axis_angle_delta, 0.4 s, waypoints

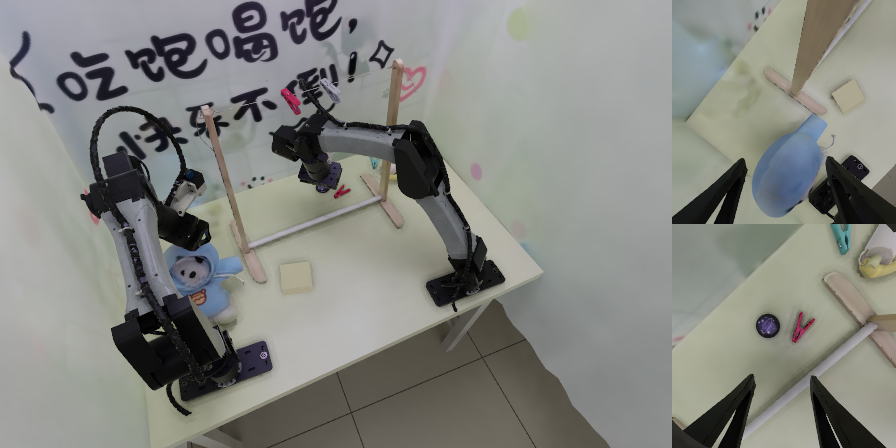R 377 -60 97, 28 -25 -93, -62 -78 2, 60. L 237 289 223, 32 -26 -91, -70 -71 -4, 79. Camera -295 157 878, 55 -20 -81, -35 -94 0

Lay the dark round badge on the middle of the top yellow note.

right position: 3.7 -0.6 -2.3; rotation: 0.10 0.25 -0.96 4.7; gripper: 5.9
left position: 3.9 1.5 1.4; rotation: -0.17 -0.06 0.98 7.0; gripper: 8.0
